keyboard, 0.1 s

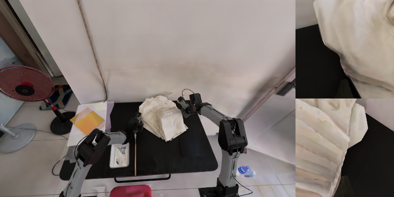R 269 796 614, -33 81 49, 78 -6 63, 2. L -59 863 567, 28 48 83, 94 2 -34, 2. Camera 894, 0 73 69, 100 -1 0

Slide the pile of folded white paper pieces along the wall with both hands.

-
